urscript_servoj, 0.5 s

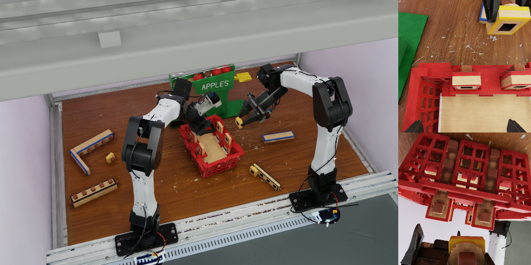R joints 13 100 77 -63 -54 83, 295 -110 162, -11 79 -60, -95 -26 -16, 30. L joints -31 98 74 -32 32 39, 318 10 154, 13 -69 -71, -98 -18 -1, 71. Camera -598 311 1164, 65 -19 -74, -27 -96 1
servoj([0.2258, 1.7487, 1.3420, -1.0949, -0.9353, 1.4519]) # right
rq_move(170) # right
servoj([-0.5428, 1.7082, 1.2949, -0.5669, 0.5525, 0.6785]) # left
rq_move(56) # left

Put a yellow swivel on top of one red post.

servoj([0.2159, 1.9355, 1.4255, -1.0520, -1.0425, 1.5687]) # right
rq_move(255) # right
servoj([-0.5452, 1.7082, 1.2949, -0.5638, 0.5496, 0.6757]) # left
rq_move(53) # left
